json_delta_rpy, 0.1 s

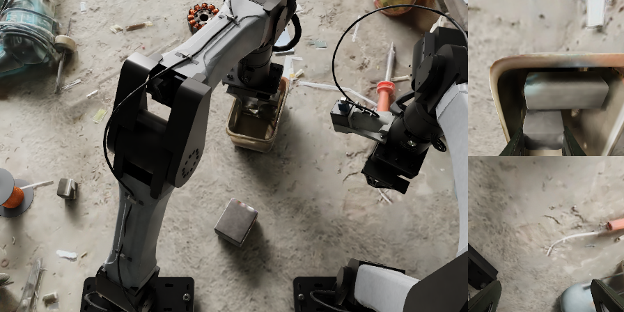R 214 -237 149, -1 0 -100, 86 -50 -1, 89. L 377 -19 74, -2 0 -100, -29 -96 1, 35. Camera -2 9 724, 36 1 -93, 0 -100 -1

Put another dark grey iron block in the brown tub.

{"right": {"grip": 0.97}, "left": {"grip": 0.00}}
